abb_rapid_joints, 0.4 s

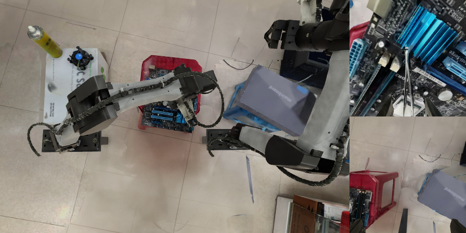R joints -13 78 98 -84 -7 -10, 275 -355 309, 46 2 -89, -1 -100 -3, 93. L joints -70 126 100 -62 0 86, 151 -92 41, 1 -3 -100, -42 91 -3, 36. Camera -5 -12 808, 12 -8 -99, -1 -100 8
T_ROB_R: MoveAbsJ [-13.0,77.6,98.1,-84.2,-7.1,-10.5], vmax, fine, tool0;
T_ROB_R: g_MoveTo 93.2;
T_ROB_L: MoveAbsJ [-69.5,126.2,99.9,-61.9,-0.1,85.5], vmax, fine, tool0;
T_ROB_L: g_MoveTo 36.4;

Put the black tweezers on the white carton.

T_ROB_L: MoveAbsJ [-69.2,130.0,100.2,-60.8,-0.2,85.3], vmax, fine, tool0;
T_ROB_L: g_MoveTo 35.6;
